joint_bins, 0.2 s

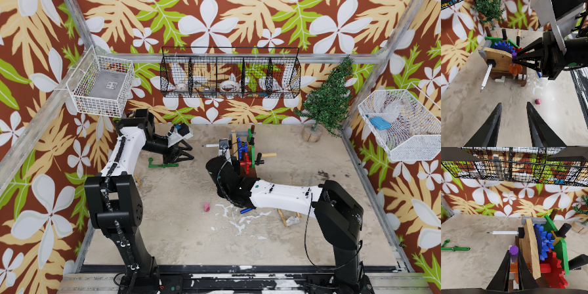R joints 57 114 82 8 54 17, 397 66 211, 97 1 -26, 3 -100 5, 11. L joints 4 106 97 -70 55 77, 384 190 235, 15 -81 -56, -98 -17 -2, 36. Camera -125 85 874, 64 -1 -77, -1 -100 0

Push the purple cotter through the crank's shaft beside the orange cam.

128 134 122 137 128 129 0 128 129 128 129 129 128 101
